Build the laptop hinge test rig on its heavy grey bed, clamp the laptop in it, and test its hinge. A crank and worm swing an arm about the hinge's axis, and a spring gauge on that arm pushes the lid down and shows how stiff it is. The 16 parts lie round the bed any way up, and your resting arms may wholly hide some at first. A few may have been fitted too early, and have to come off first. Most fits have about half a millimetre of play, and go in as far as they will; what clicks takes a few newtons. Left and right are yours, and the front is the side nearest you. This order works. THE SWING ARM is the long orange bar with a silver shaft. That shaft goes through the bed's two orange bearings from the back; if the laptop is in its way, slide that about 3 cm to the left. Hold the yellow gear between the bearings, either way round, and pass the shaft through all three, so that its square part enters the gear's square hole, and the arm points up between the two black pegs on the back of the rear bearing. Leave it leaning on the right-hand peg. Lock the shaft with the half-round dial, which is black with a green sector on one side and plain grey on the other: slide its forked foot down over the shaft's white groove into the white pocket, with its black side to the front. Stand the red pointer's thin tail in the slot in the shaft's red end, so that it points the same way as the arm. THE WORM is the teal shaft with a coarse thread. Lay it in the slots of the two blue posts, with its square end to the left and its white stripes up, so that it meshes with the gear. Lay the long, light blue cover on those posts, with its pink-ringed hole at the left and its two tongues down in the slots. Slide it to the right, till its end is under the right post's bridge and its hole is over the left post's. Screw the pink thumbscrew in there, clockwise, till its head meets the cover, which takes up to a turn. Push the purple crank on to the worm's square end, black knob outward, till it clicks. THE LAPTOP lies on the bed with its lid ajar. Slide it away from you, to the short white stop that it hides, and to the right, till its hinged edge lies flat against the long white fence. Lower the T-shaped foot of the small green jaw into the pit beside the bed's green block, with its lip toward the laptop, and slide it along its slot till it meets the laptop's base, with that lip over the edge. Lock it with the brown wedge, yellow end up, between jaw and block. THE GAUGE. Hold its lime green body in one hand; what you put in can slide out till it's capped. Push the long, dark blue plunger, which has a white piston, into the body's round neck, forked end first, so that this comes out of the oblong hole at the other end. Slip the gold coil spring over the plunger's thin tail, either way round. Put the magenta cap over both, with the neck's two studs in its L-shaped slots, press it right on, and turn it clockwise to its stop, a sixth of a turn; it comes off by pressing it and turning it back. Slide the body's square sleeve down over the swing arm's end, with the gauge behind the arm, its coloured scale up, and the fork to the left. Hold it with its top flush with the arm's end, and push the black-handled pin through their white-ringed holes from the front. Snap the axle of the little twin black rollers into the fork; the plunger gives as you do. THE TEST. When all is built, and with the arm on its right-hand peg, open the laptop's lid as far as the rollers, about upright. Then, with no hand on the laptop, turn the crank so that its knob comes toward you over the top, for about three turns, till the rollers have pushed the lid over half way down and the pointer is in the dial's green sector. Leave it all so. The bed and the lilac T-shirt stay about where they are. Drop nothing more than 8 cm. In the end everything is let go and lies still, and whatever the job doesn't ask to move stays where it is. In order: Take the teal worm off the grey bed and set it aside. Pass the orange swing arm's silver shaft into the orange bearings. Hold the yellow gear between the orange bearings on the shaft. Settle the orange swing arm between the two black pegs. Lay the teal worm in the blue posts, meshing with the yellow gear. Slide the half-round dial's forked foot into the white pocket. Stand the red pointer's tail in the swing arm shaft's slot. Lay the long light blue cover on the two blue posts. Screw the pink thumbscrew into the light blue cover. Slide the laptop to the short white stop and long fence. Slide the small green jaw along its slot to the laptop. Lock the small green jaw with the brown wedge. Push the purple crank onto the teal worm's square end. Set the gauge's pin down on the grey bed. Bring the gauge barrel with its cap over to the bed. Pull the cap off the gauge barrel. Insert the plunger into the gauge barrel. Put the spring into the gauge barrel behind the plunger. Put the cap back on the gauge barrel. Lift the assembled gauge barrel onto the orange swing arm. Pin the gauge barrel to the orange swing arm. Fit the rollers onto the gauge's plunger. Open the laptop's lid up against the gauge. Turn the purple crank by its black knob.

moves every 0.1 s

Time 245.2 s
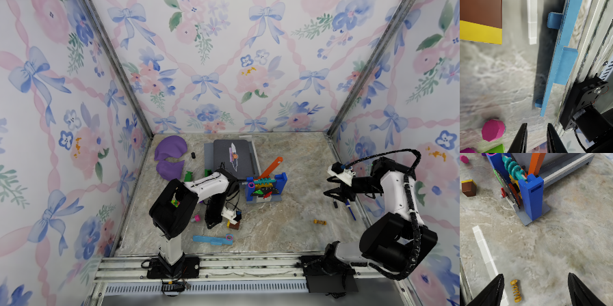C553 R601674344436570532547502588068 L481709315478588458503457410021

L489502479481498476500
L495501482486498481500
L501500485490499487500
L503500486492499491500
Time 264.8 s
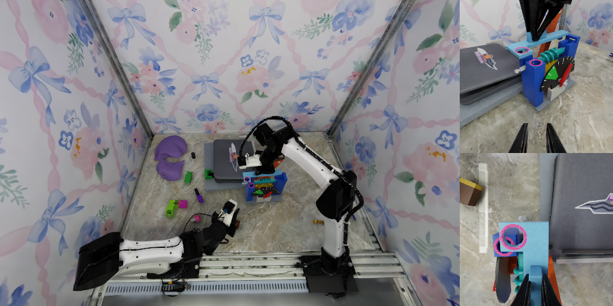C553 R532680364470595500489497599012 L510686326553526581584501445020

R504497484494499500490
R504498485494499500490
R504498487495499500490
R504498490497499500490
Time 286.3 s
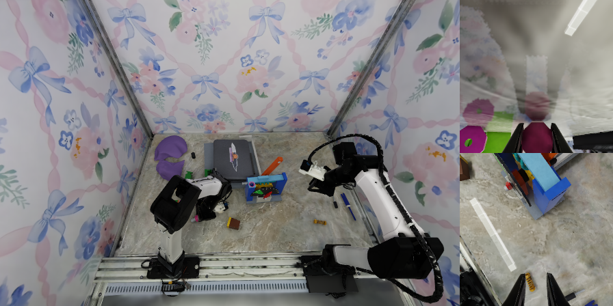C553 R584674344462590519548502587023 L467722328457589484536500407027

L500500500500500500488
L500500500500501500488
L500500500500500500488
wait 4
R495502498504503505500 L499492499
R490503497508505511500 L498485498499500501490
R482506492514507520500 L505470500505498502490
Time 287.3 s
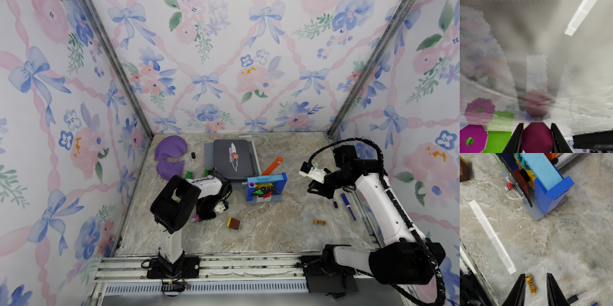C553 R583676342459588523550501587023 L467721329457589484537501407027

R475504492520509529500 L511456503511496504490
R469504489524508536500 L526444510524488504490
R465502489527505540500 L537439515535482505490
R464501488527500540500 L540442517540476502490
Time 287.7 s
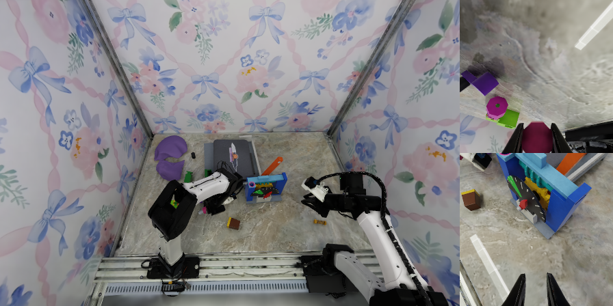C553 R577684333439567542558501581023 L480707334458591501544522413027

R465500487526495538500 L536445517541472499490
R469497489523491532500 L533448518540468495490
R473496489519489527500 L534448520541467492490
R480492493515489521500 L536452521540466488490
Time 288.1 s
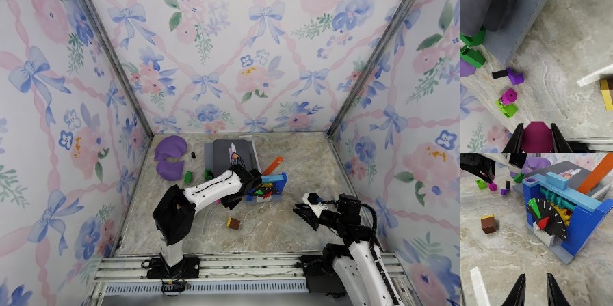C553 R569689328422539549554503584023 L495691340462589525567545441027

R485491494512491516500 L537458521539465486490
R490489497509493511500 L537463521537464483490
R493489498507495507500 L538465522537464480490
R495491499505496505500 L538465522536465477490
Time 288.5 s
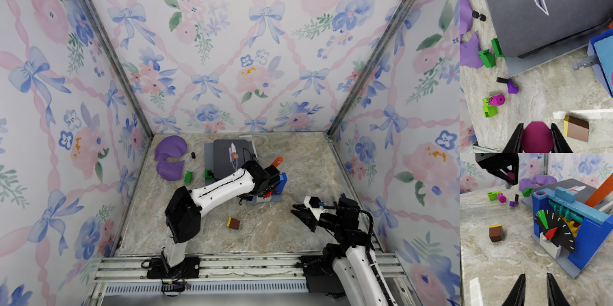C553 R567688327417529547550501587023 L509680346467584543588543483027

R496494499503497504500 L538466522535465475490
R497496499502498503500 L536468521532467475490
R497497499502498503500 L535470521530469475490
R498498499502498502500 L529476517526474478490
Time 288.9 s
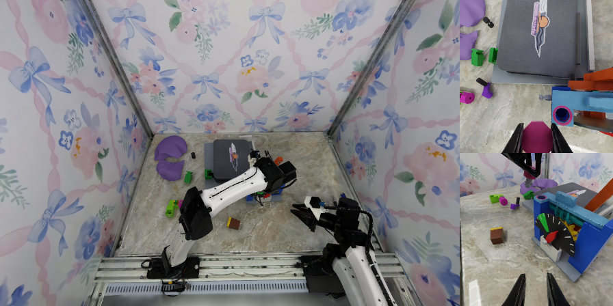C553 R566687327416526547549501587023 L523672352473578557596518520027

R499498499 L523481515522479481490
L512492510516486488490
L506501508511491493490
L503502506509495497490
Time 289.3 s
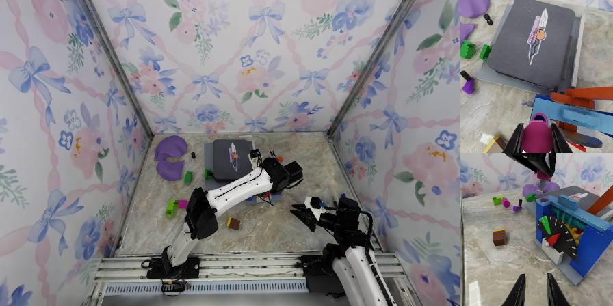C553 R566686326415525546547501588023 L527671354474574562594504535027

L503501505507497499490
L503496505507498499490
L503495504506499500490
L503495504506499500490
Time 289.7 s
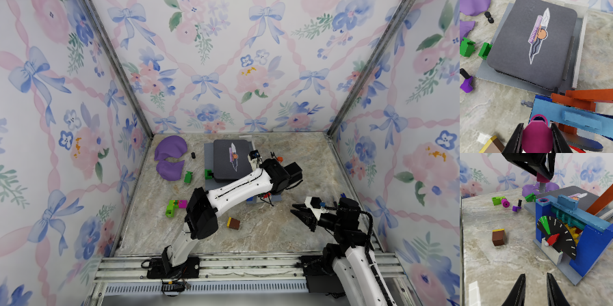C553 R566686326415525546548501588023 L527672354473574562593503537027

L503495504506500500490
L503495504505500500490
L502497503504500500490
L500498502
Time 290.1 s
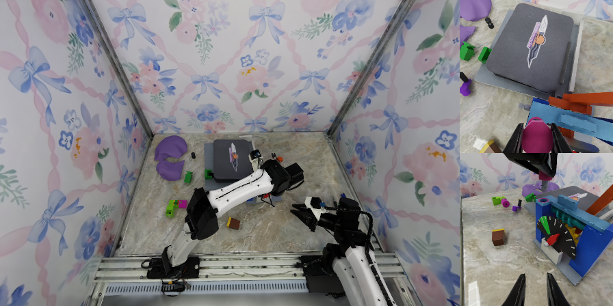C553 R566686326415525546548500588023 L527670355473571565593501537027

hold
hold
hold
hold
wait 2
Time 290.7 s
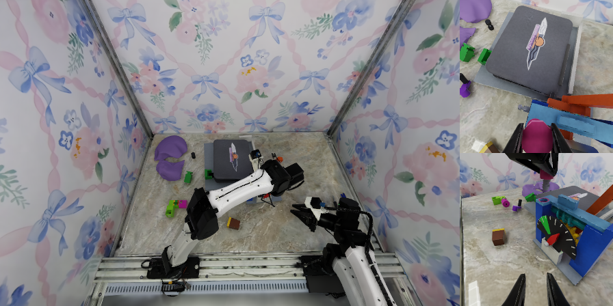C553 R566687326415525546548500588023 L527670356473570566593501537027

hold
hold
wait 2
L499504499500500499490
L499507499500499498490
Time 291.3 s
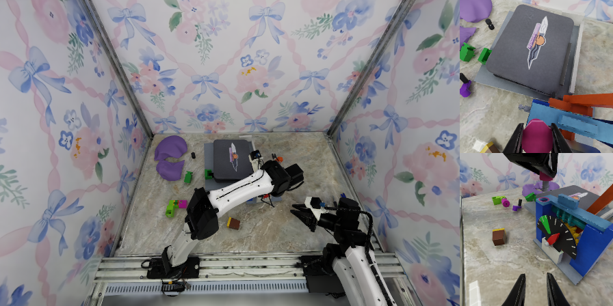C553 R566687326415525546548501588023 L527672355472570566593502537027

L499505499
L500499499502499495490
L500498499503499494490
L499498499503499494490
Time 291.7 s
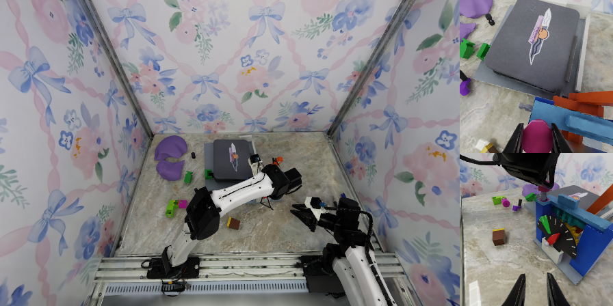C553 R566687326415525546548501588023 L526678355470570565592504538027

L500492500504499494490
L500489500503499493490
L500492500503499494490
L499491500502500495490
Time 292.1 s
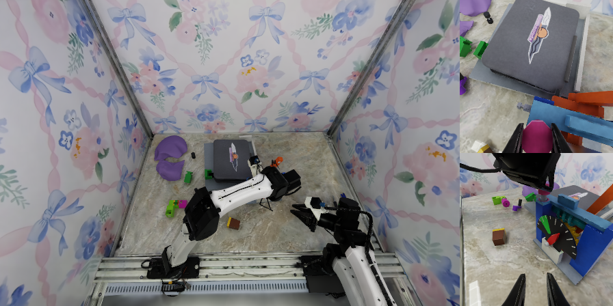C553 R566687326415525546548501588023 L527679355471570566592502538027

L499489500502500496490
L499487499502500496490
L499486499502500496490
L499486499502500496490
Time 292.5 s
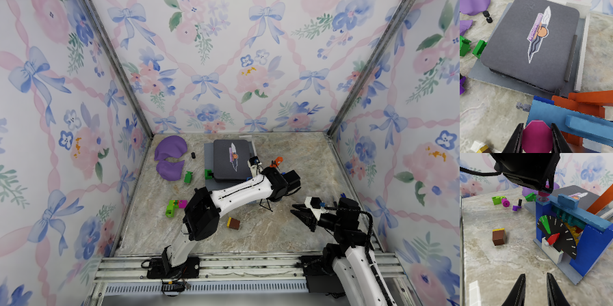C553 R566687326415525546548501588023 L527679355472570566592501538027

L499486499502500496490
L499487499501500496490
L499492500
L500498500
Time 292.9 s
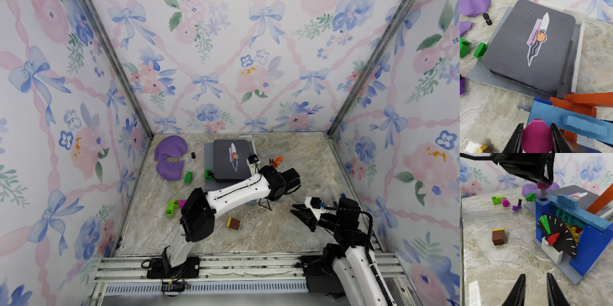C553 R566687326415525546548501588023 L526675355474569567592497538027

hold
L501503500
L501502501
L501502500
L501502500
L501502500
L501502500
L500502500
L501502500
L500502500
L500502500
L500502501
hold
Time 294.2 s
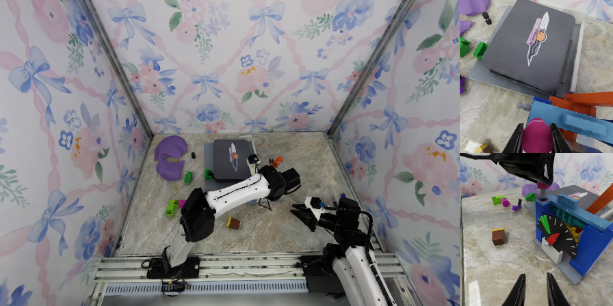C553 R566687326415525546548501588023 L526675355475570567592497538027

hold
hold
hold
hold
L501501500
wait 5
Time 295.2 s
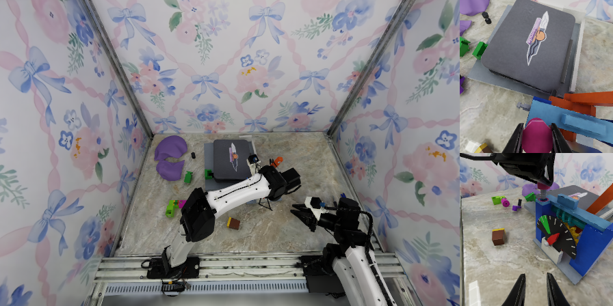C553 R566687326415525546548501588023 L527676355475570567592497538027

hold
L500502500
L500503500
L500505500
L500507500
L499509500
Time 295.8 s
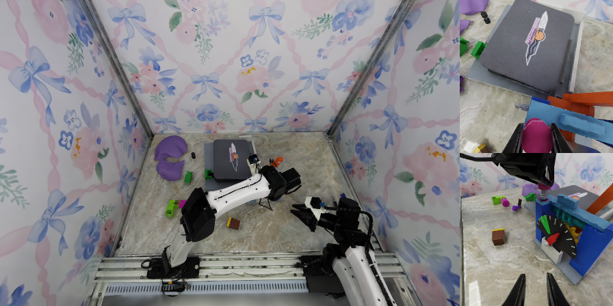C553 R566687326415525546548501588023 L527676355475570567592496538027

L498510500
L498510500
L499509500
L499509499
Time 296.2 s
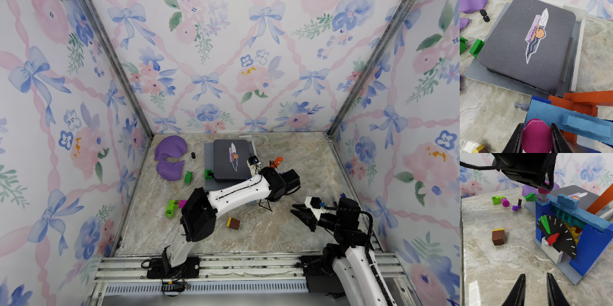C553 R566687326415525546548501588023 L527678355475570567592497538027

L499509499
L499509499
L498510499
L498510499
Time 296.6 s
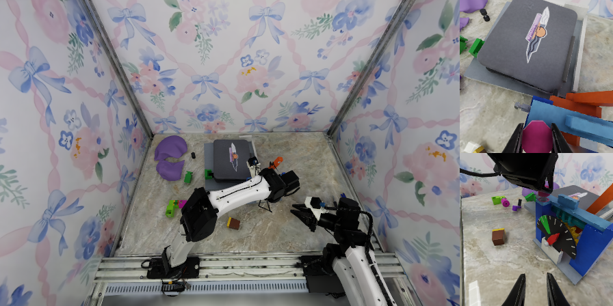C553 R566687326415525546548501588023 L527680355474569567592497538027

L499509499
L500500500
L500500500500500500490
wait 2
L497502501499500500490
L493503501498499501490
L493504501
L492505500497499502490
L493506500498499502490
L493507501
L494509498497500502490
L496510494496501502490
L497510496496501501490
L498510497497501500490
L498510497
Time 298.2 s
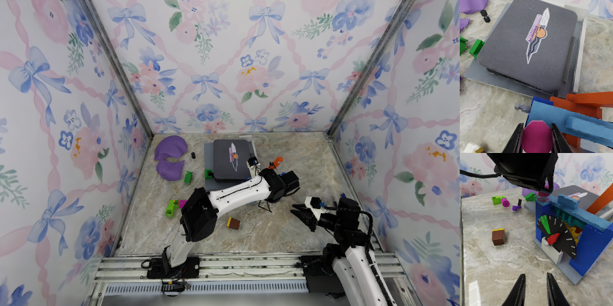C553 R566687326415525546548501588023 L527680355474569568592497538027

L498510497
L498510497497500500490
L498510497497500500490
L498510497497500500490
L498510497497500500490
L498510497497500500490
L498510497497500500490
L498507497
L498505497497500501490
L498505496497500502490
L496506495497500502490
L495507495496501503490
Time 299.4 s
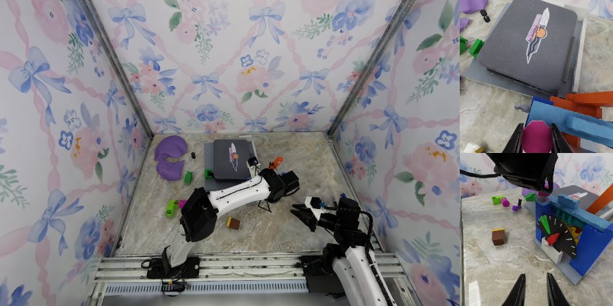C553 R566687326415525546548501588023 L527680355474569568592497538027

L494507494496500503490
L494508494496500503490
L494509493496501503490
L494510493495501503490
L494510493495501504490
L494511493495500504490
L494510493495500503490
L494510493495500503490
L494510493495500504490
L494510493495500504490
L493510494495500504490
L494509495496500503490
L494509494496501503490
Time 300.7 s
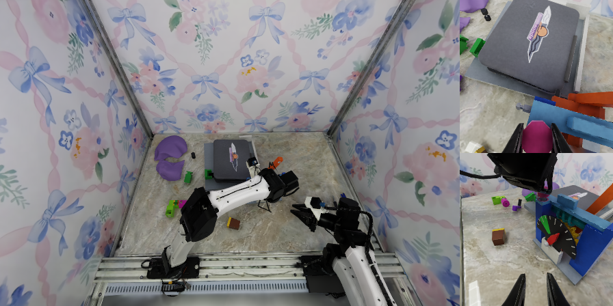C553 R566687326415525546548501588023 L526681355474570567592498539027

L495508494496501503490
L494505495496501503490
L495505495496501503490
L495505495496501503490
L499502498499505501490
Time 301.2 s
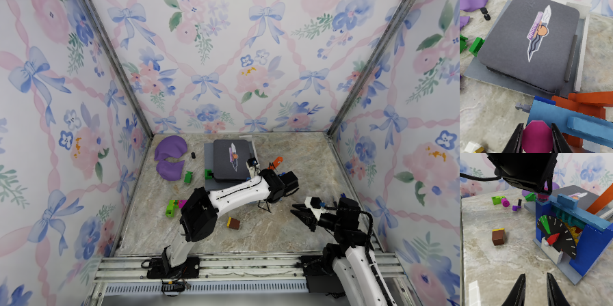C553 R566687326415525546548501588023 L526681355474569567592498539027

L502499500501509499490
L502499501501517500490
L502499502500523501490
L504499502499531501490
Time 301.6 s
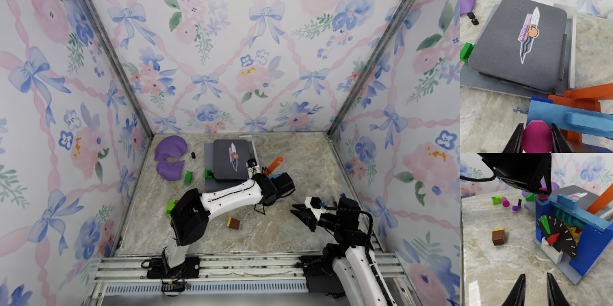C553 R566687326415525546548501588023 L526681355485568572596494526027

L505499501498537502490
L505499501498541503490
L506500500499543505490
L506500499501544506490
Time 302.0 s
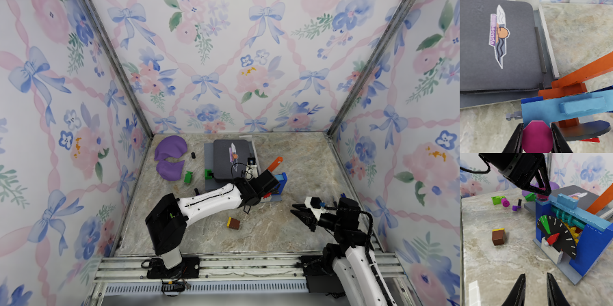C553 R566687326415525546548501588023 L527681355512569571599492491027

L506499498502544506490
L506500498502544505490
L505500497503544505490
L505500496503544504490
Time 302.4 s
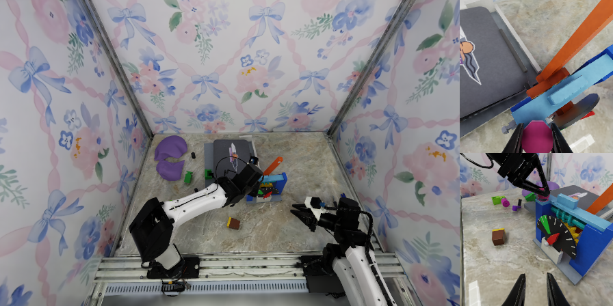C553 R566687326415525546548501588023 L527681355538570560588493453027

L504500496504543503490
L504500496504543503490
L503500495505543502490
L503500495505543502490
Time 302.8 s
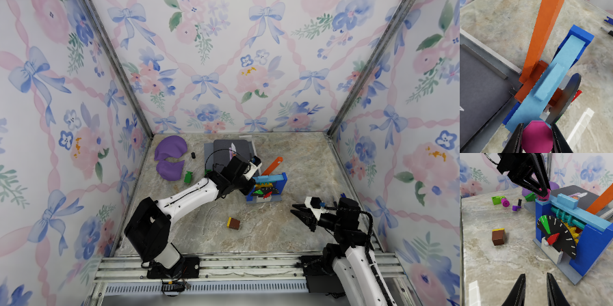C553 R566687326415525546548501588023 L528681355559570540562492422028

L503500495505542502490
L502500495504542502490
L501501495505541502490
L500501494505542501490
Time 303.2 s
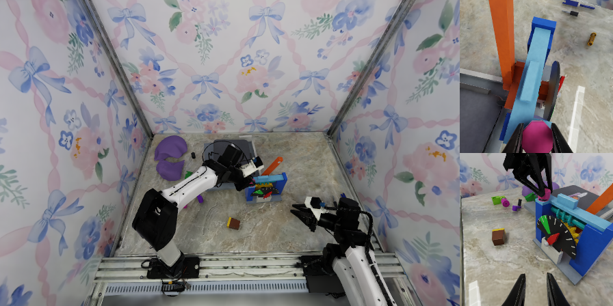C553 R566687326415525546548501588023 L529681355570570514527492404027

L500501494505541501490
L499502494505542500490
L498502494505542500490
L498502494506539499490
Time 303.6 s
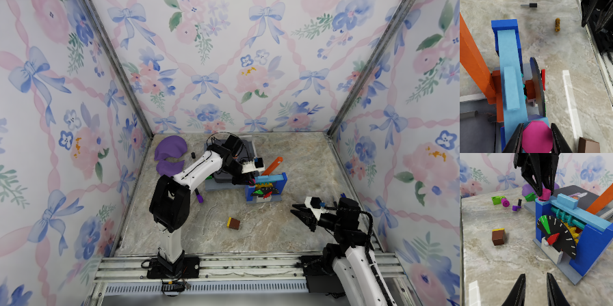C553 R566687326415525546548501588023 L529682354571569485488490401027

L498502494506536499490
L497502495507530499490
L496502498507525499490
L497502499507517499490
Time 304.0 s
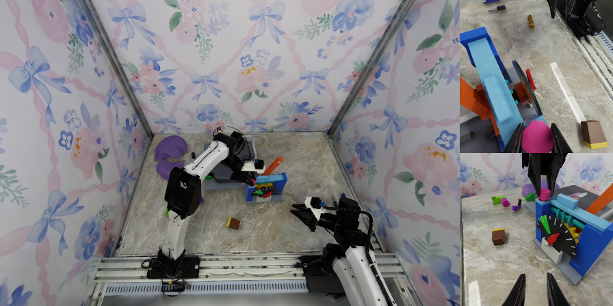C553 R566687326415525546548501588023 L529682353565568467462492408028

L497502500505510499490
L497502501505506500490
L498502501504503501490
L498501502503502502490
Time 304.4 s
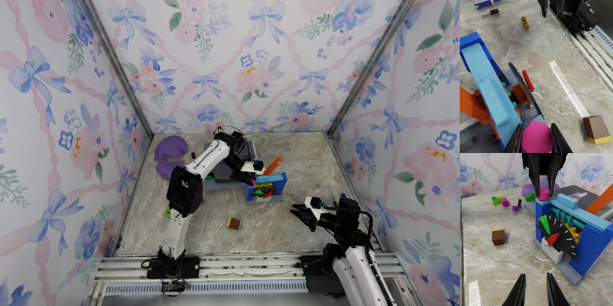C553 R566687326415525546548501588023 L529682353565568465456496410028

L498501502502501502490
L498501502
L498501502
L498501502
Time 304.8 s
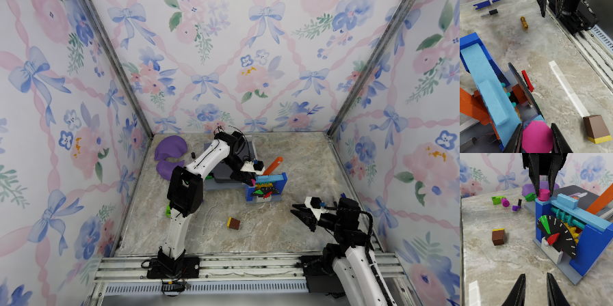C553 R566687326415525546548501588023 L529682353564568465455496411028

L498501502
L498501502
L498501502
L498501502
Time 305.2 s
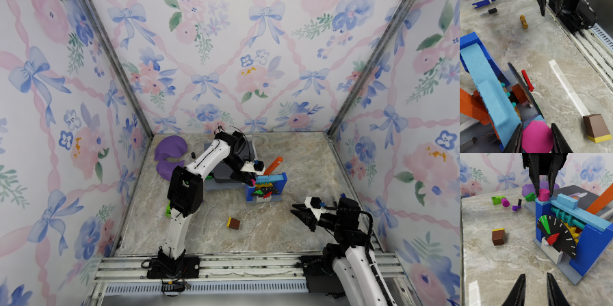C553 R566687326415525546548501588023 L529682353563569465455496411028

L499501501
hold
hold
L499501501501500501520
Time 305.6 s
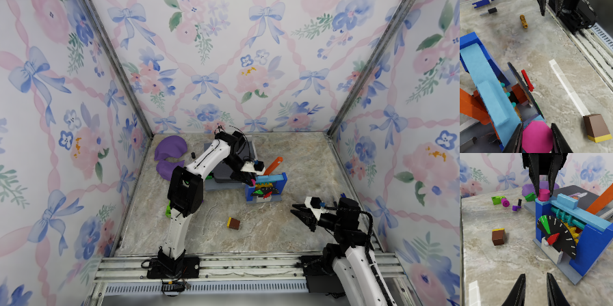C553 R566687326415525546548501588023 L528682353563569465455496411029

L499501501501500501520
L500500501501500500515
L506496503501500495500
L508495503501500494500
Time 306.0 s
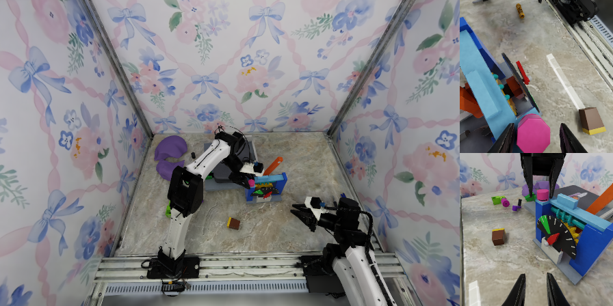C553 R566687326415525546548501588023 L526684352559573465455493411046

L508495503501500494500
L508494502501500494500
L507494502500500494500
L505495500500500495500
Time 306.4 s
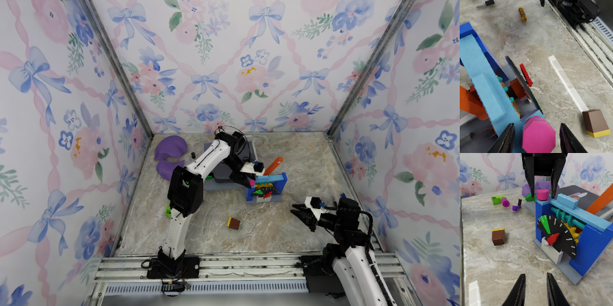C553 R566687326415525546548501588023 L528683353561571466455495411046

L503496500500500497500
L502497499
L501497500
L500497500
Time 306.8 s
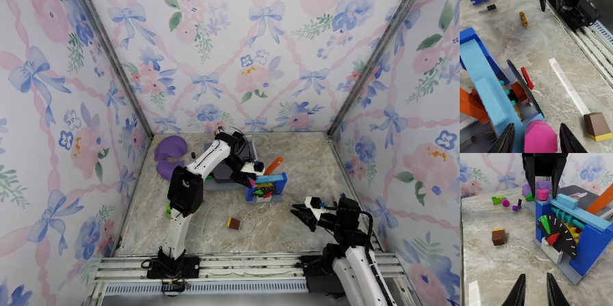C553 R566687326415525546548501588023 L528683353563570465455496411046

L499497500
L499497500
L500497500
L500497500
L500498500
L499498501
L499498500
L499498500
L500498500
L500498500
L500498500
L499498500
L499498500
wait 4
L500493499500499501500
L501487498499498503500
L499485500497490510500
L497488500495481517500
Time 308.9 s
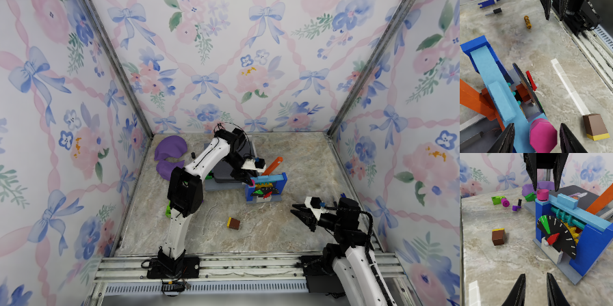C553 R566687326415525546548501588023 L529678354563571468459495409046

L496493500493469524500
L496493502493460528500
L496492506495452527500
L496492510497445525500
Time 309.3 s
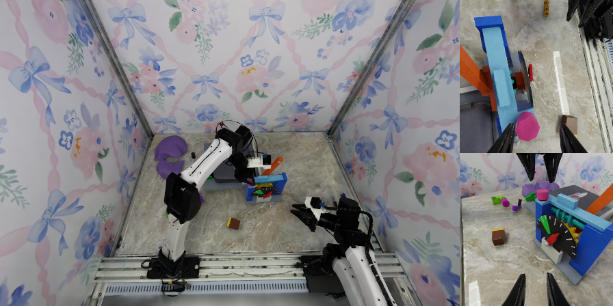C553 R566687326415525546548501588023 L528673351553583482495482402046

L495495512498441521500
L495499514498438519500
L495505516498437516500
L496509518498436514500
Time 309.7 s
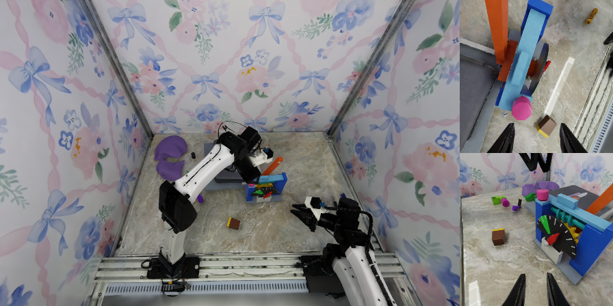C553 R566687326415525546548501588023 L528669351540592504549482415046

L495512517499436513500
L495513516501435512500
L494515516503435511500
L494517516505436511500
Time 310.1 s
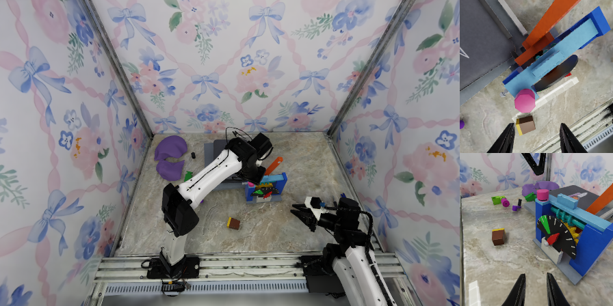C553 R566687326415525546548501588023 L528670351523595520589488455046

L495522516507438511500
L496529516509441511500
L495530514510449510500
L494527513512455509500
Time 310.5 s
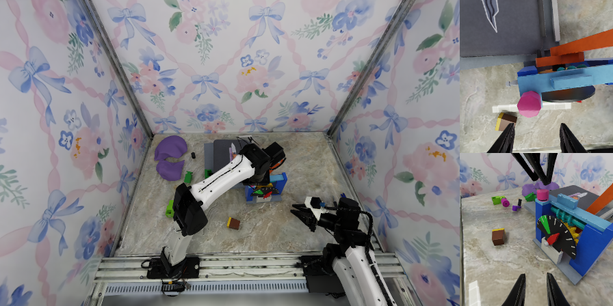C553 R566687326415525546548501588023 L528675351503595531600495504046

L495524514512466507500
L496523514512474506500
L496525512509483506500
L495527511506489507500
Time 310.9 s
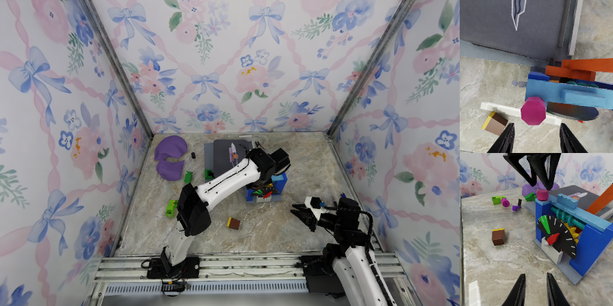C553 R566687326415525546548501588023 L527677352494593536596496527046

L497524510505494506500
L499520510505496506500
L499517510504497506500
L499515509504498506500
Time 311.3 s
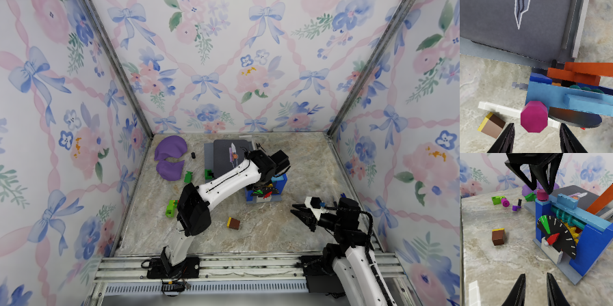C553 R566687326415525546548501588023 L527679352493593537595496530046

L499515509504498506500
L499515509504498506500
L499514507503499506500
L498511505502499505500
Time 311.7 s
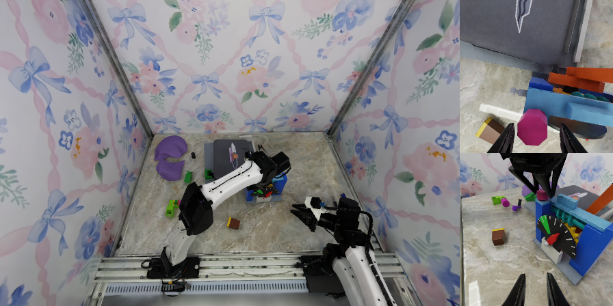C553 R566687326415525546548501588023 L527682354489592539595498531046

L498505503501500503500
hold
hold
hold
